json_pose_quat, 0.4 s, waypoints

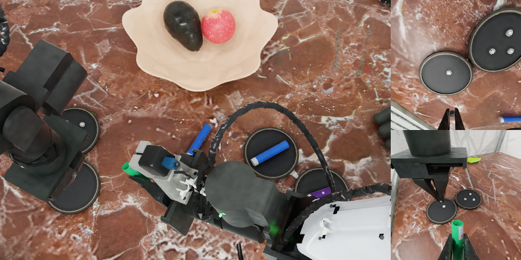R 171 86 91, 38 86 -33, 91 -41 0, 14. L 179 191 69, -1 -8 -100, 89 -46 3, 6. Camera 4 2 718, 35 1 -94, 1 -100 -1
{"right": {"position": [0.171, 0.086, 0.091], "rotation": [0.314, -0.684, -0.446, -0.484], "gripper": 0.014}, "left": {"position": [0.179, 0.191, 0.069], "rotation": [0.032, 0.855, 0.516, -0.026], "gripper": 0.006}}

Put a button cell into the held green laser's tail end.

{"right": {"position": [0.171, 0.086, 0.092], "gripper": 0.007}, "left": {"position": [0.195, 0.134, 0.149], "rotation": [0.132, 0.811, 0.528, -0.212], "gripper": 0.003}}
